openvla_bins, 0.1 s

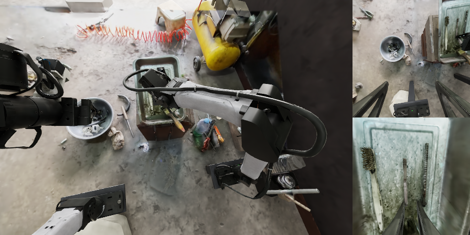R -59 -104 613, -12 -22 97, 98 -15 9, 21. L -288 -19 370, -10 -7 99, 99 2 10, 91. Camera 598, 10 -34 -94

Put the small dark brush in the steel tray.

135 124 110 129 127 128 66 128 128 128 128 128 128 254
